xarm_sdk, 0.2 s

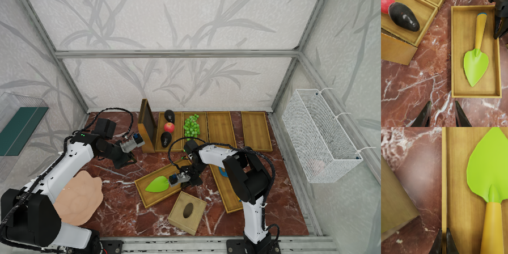R 246 -29 22, -28 48 -83, 87 49 -1, 5. L 311 178 162, 25 -44 -86, -86 -50 0, 29. Camera -122 -61 886, 64 0 -77, -1 -100 0
right.set_servo_cartesian([246.4, -28.9, 22.0, -179.1, -34.0, 118.9])
right.set_gripper_position(50)
left.set_servo_cartesian([310.9, 178.4, 161.9, 179.8, -30.2, -59.8])
left.set_gripper_position(262)

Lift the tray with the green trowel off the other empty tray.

right.set_servo_cartesian([246.4, -28.8, 22.1, -179.1, -34.0, 118.9])
right.set_gripper_position(0)
left.set_servo_cartesian([310.9, 178.4, 161.9, 179.9, -30.1, -59.8])
left.set_gripper_position(253)
